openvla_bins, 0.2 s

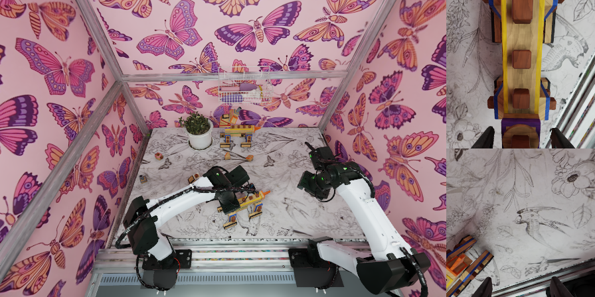R 333 164 756, -4 39 92, 87 47 -17, 50. L 32 234 783, 20 54 82, 36 74 -57, 48. Camera 908, -2 -62 -79

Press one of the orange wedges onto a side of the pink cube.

111 114 144 141 127 121 150 120 116 111 128 126 126 137
